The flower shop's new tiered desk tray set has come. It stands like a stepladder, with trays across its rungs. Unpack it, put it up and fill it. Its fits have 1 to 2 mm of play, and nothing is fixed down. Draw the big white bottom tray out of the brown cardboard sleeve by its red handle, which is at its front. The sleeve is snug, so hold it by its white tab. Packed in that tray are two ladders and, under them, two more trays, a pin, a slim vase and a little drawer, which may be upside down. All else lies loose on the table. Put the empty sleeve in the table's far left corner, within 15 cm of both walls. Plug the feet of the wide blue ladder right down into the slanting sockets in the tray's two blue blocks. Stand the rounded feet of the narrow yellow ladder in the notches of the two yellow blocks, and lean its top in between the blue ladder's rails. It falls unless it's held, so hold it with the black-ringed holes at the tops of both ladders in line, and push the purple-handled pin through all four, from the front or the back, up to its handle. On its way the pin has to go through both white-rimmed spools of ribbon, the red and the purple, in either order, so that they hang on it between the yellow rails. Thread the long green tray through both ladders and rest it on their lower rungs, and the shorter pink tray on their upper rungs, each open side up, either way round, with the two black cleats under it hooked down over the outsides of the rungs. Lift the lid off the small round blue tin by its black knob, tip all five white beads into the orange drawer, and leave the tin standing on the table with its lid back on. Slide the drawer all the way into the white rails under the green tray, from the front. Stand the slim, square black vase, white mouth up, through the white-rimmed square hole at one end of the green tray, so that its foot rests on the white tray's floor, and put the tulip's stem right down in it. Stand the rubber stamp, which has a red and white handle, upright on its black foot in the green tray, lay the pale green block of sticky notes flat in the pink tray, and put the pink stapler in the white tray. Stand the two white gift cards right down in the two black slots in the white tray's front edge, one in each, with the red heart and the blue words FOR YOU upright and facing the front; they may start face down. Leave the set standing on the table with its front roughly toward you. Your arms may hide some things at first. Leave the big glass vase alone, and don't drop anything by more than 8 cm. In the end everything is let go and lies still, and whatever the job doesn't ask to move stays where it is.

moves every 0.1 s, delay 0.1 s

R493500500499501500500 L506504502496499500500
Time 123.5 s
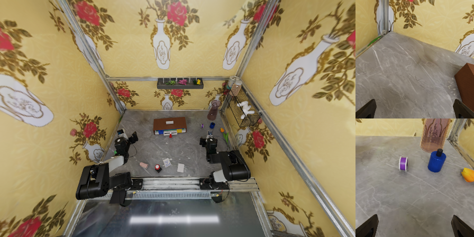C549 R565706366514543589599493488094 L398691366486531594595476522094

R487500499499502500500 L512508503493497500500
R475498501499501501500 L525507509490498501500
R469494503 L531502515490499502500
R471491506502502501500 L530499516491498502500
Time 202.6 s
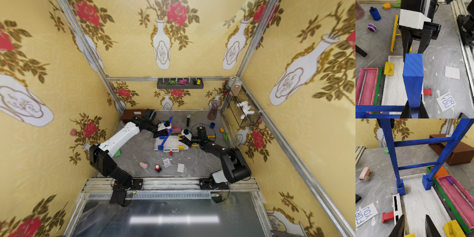C549 R502686351408532524525500597027 L481664346572569503503501400010

L502512498
L500514499
L497514500
L496514500
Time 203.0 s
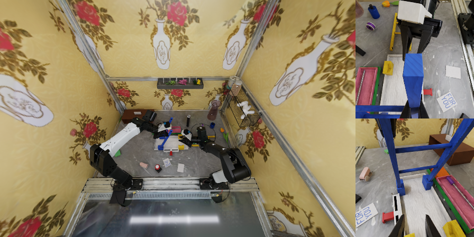C549 R502686351408532524525500597027 L481668346572569502503500400010

L494514500
L496510499
L497508499
L497507499
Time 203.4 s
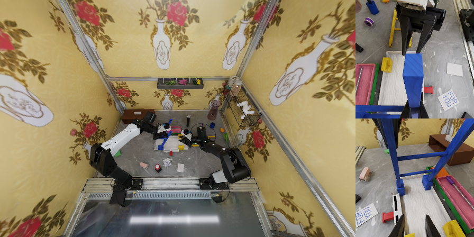C549 R502686351408532524525500597027 L479672347572570502503499400010

L496508498
L496508498
L496507498
L496506497501501499491
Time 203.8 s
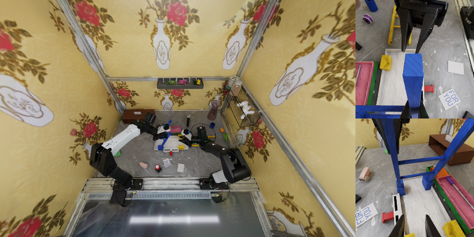C549 R502686351408532524525500597027 L478675347572570502503499400010

L497504497
L497503497
L497503497
L497503497
L498503497
L498503497
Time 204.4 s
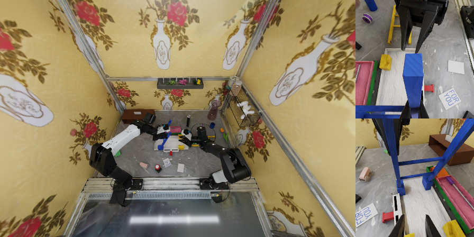C549 R502686351408532524525500597027 L478675347572570502503499400010

L498502498
L499502499
hold
hold
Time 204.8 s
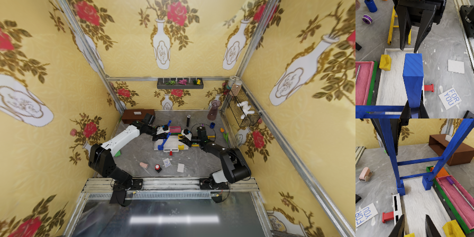C549 R502686351408532524525500597027 L477675346572569502502500400010

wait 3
R505507497498499495500 L500501500500500500521
R509515494497498490500 L500501500500499500521
R517518495496497484500 L500501500500499500517
R523521495496497480500 L500498500
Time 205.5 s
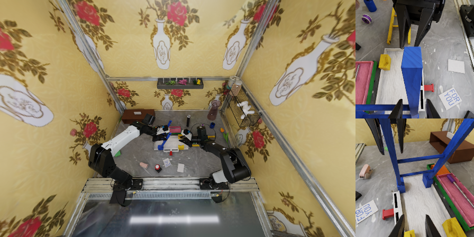C549 R503687351410537522523499597027 L477676346572569502502500400029

R529521497496497476500 L493490498499500500500
R532525495495496474500 L485484495498501501500
R534529492493496472500 L481476496499500500500
R535532489492495470500 L482468498
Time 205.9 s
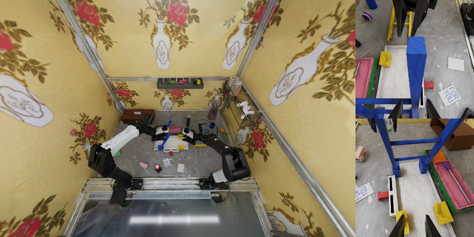C549 R512690355421558520520494598027 L473674347571570503504500400029

R536531488492495470500 L489474495
R537529488492495470500 L495482493
R538528489492495470500 L500490490499502498500
R539527489492495470500 L501492491
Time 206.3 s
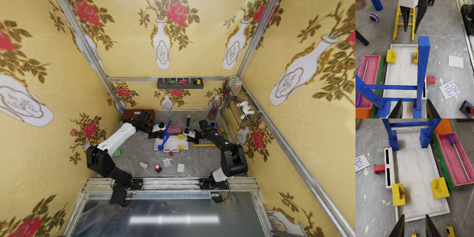C549 R520694355435575515515492599027 L470670348571570503504501400029

R539526489493495470500 L499494499499502499500
R540525489493495470500 L497498506498503501500
R538523490493495471500 L494503521497503503500
R536521491493495472500 L493509533496502504500
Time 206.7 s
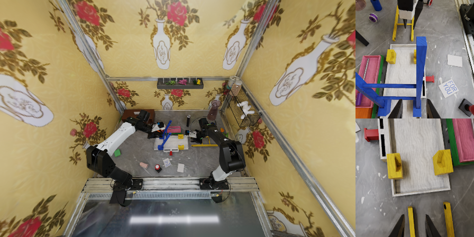C549 R529700356456589511508492599027 L469669350571571503503502400029

R530517490493496477500 L493512528495502504500
R527515489494496479500 L493514527496501504500
R526514490494496479500 L493512529496501504500
R526513491494496480500 L493513535497501505500
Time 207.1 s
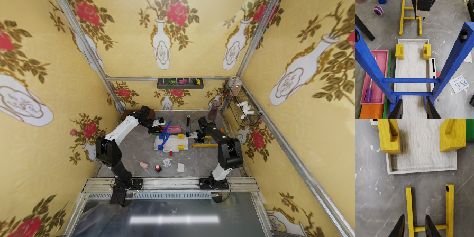C549 R537703356474596508504493600027 L467672361568573501503499400029

R524512492494496481500 L493517539497500505500
R522512490494496482500 L494521537497500506500
R521511490494496482500 L495522536497500506500
R518510490494497485500 L500524536497500506484
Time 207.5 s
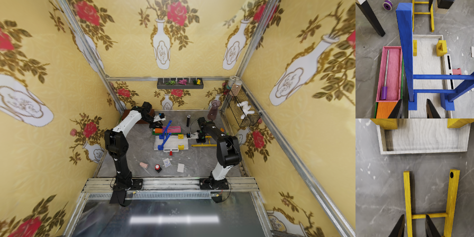C549 R542706357488599506501494600027 L466676375566575501503499400029

R515508490494497487500 L503527534498499506484
R512507490495498489500 L505528529498499506491
R509505489495498492500 L509532525498499506500
R507504489495498494500 L514534525498498505500
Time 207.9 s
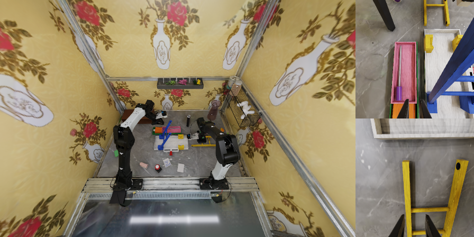C549 R545708358496600505500495600027 L467683387563578503504500400014

R505503489495498495500 L516535523499498505500
R505503489495498495500 L522538521499498505500
R504503489495498496500 L524537518499498504500
R504503489495498496500 L521532515499498503500
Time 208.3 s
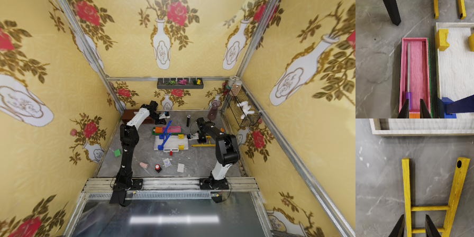C549 R545708357498600505499495600027 L472693393560580503504501400014

R503503490496499497500 L517529513499498503500
R502502493497499498500 L515525512500498502500
R501501495 L511518509500498502500
R501501497 L508518505
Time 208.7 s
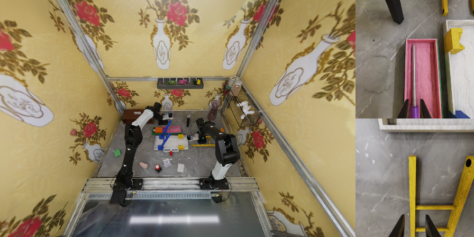C549 R546708355500600501498499600027 L476699396559581504504502400014

R500501498 L505518503
L504520502
L503524500497498502500
L503524499497498502500
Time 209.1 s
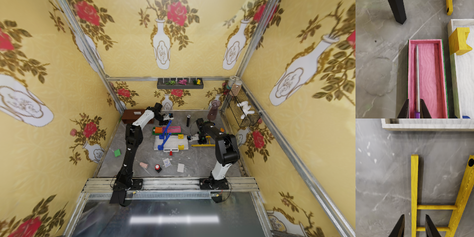C549 R546708355501600501498499600027 L477702397559581505504503400014

L503521499497498502500
L503520498497499502500
L503519498497499502500
L503521496496499502500
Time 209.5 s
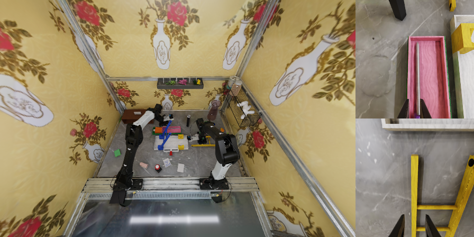C549 R546708355501600501498499600027 L477704398559581506505503400014

L502520496496499502500
L502517496496499502500
L503515497496499502500
L503514497496499502500
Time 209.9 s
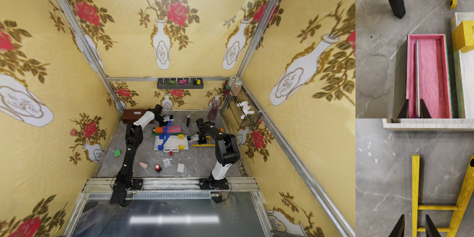C549 R546709355501600501498499600027 L477705397559581505505503400014

L503514497496499502500
L503514497496499502500
L502512497497499502500
L502506498
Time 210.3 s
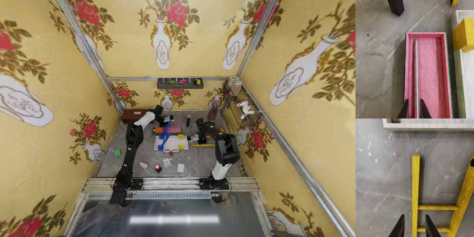C549 R546709355501600501498499600027 L477709397558582503505500400014

hold
hold
hold
hold
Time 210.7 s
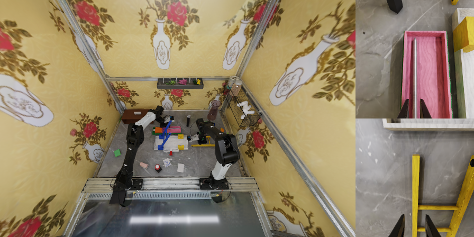C549 R546709355501600501498499600027 L478709396557582503506500400014

R499508504501500500500 L497504502
R499516506503500501500 L495508504501499499500
R499523505 L495512503
R500524504501500500500 L496514502
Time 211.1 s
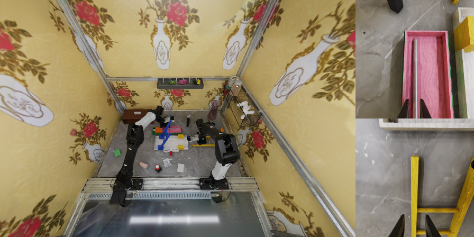C549 R546713354501600501498499600027 L478712396557582503506499400014

R499520506 L498509502
R499515507 L499505504
R500512504 L498505503
R501511503501501500500 L498505502
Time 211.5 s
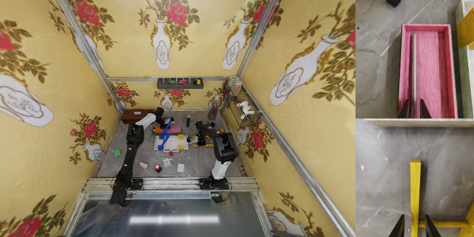C549 R546718355501600501498499600027 L478713396557582504506500400014

R501511501 L498506501
R502511501499501500500 L497506500
R502510500 L497506500
R502509501 L498505500
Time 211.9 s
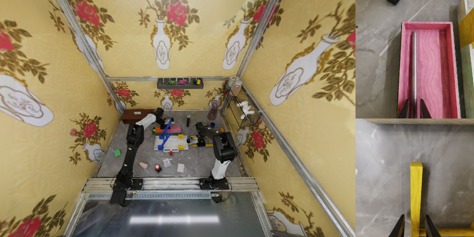C549 R546721355501600501498499600027 L478715396557582503506500400014

R502506501 L498502501
R502504501 L498501502
R502502501 L498501501
R502502501 L498500501
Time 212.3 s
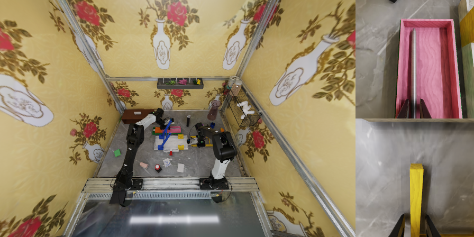C549 R546722355501600501498499600027 L478716396557582504506501400014

R501502500 L498500501
R501502500 L498500501
L498500500
L498500500
hold
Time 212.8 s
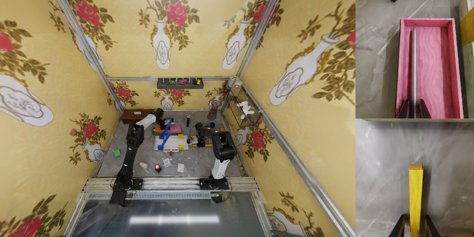C549 R546722355501600501498499600027 L477717396557582503506500400014

L500497501
L500497501
L501497500
L501497500
L501497500
L501498500
L501498500
L501498500
L501498500
L501498500
L501498500
L501498500
L500498500
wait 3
L500498501500500501486
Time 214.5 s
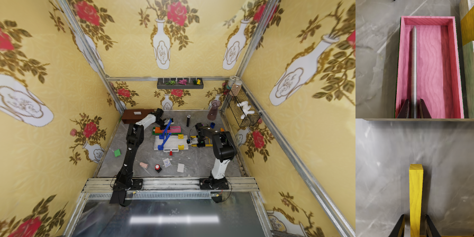C549 R546722355501600501498499600027 L477717396558582504506500400014

L500498501500500501486
L500498501500500501494
L500500501500500501494
L500501500500500501494
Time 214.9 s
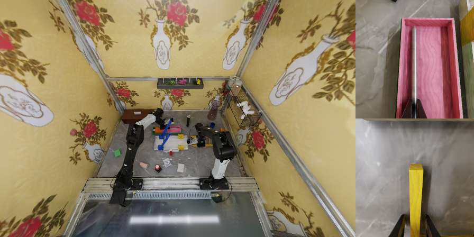C549 R546722355501600501498499600027 L477716396558582504506500400006

L500494500501500500494
L500488501503500499494
L500479499505500499494
L499469498506500498494
L500464499506500498494
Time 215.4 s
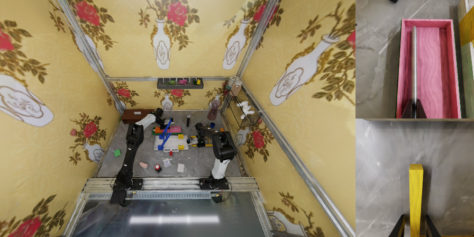C549 R546722355501600501498499600027 L477713396558581504506501400006

L501464502506500498494
L500477501504500499494
L500486501
L498482496500498500494
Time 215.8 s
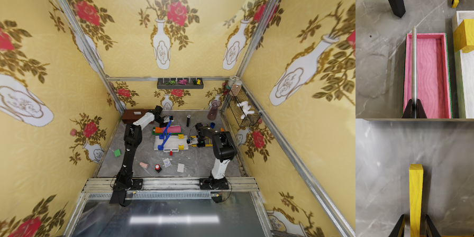C549 R546722355501600501498499600027 L477707396559580507506505400006

L496474493498496500494
L495460491498493500494
L494448490498491500494
L494448491499491500494
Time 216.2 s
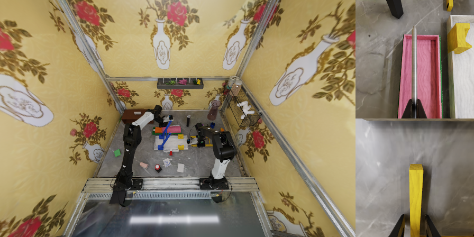C549 R546722355501600501498499600027 L476698394559580508510502401006

L494448489499490500494
L495453487497490501494
L496454485496490501494
L496465489497491501494
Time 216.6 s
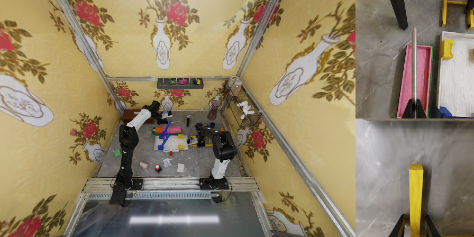C549 R546722355501600501498499600027 L475685392559580511517501402006

R500500500500500500474 L496464486497491502494
R500500500500500500474 L497462484497490502494
R500500500500500500491 L498455483498489502494
R500500500500500500491 L499463485499491501494
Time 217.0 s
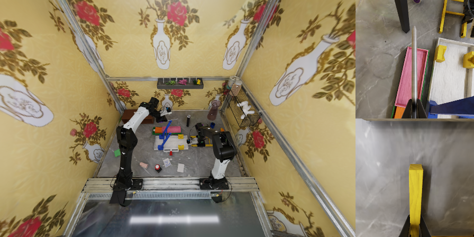C549 R546722355500600501498499600010 L474675388557581513525498403006

R500500500500500500491 L499462483499489501494
L499464480497488501494
L500460478497486501494
L500467483499489501494
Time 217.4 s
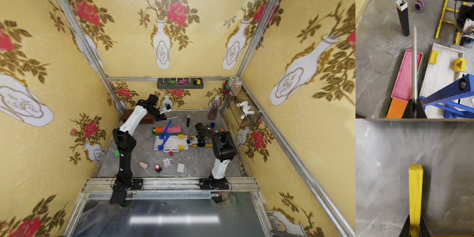C549 R546722355500600501498499600010 L475664383556581517533497406006

R501496499 L501468478498487501494
R501492498 L501471474497485501494
R501488496502500500491 L503469469496483501494
R501488496 L501476476498487501494
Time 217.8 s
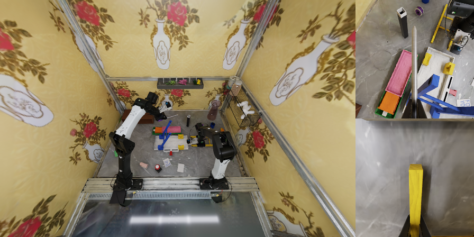C549 R546722355500600501498499600010 L476654376554582521543495410006

R501482497 L503480475496485501494
R500477500 L505485474495483502494
R500473501 L509484468493481502494
R499475504503500500491 L507487474495485502494
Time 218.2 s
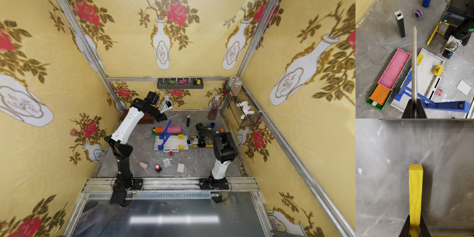C549 R547720352501600499498501600010 L480647366551583523553491416006

R498474506504500501491 L506486475496484500494
R497474506504500502491 L508485475496481499494
R497472506504500502491 L511484470496479498494
R493472506505500505491 L515488464495478497494
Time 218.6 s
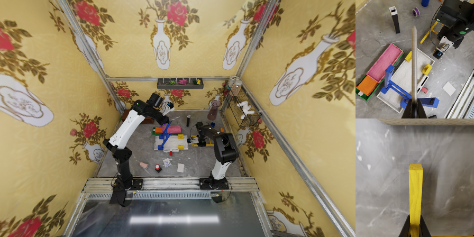C549 R546716353499600500498500600010 L485642354548584525564486424006

R490474504504500507491 L514493463494477496494
R489477502504500508491 L510497472495477496494
R484473502504500512491 L509500476497475493494
R479468503505500517491 L510503476498473491494
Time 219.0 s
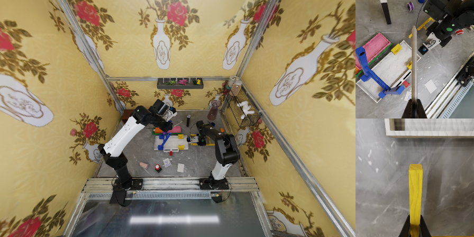C549 R543712352491600501498499600010 L489643339545585525575479437006

R481469503505500515491 L508501483500476491494
R477464503505500519491 L508499484501475488494
R472461502505500522491 L507502484502472486494
R468456501506500526491 L503510480501470485494
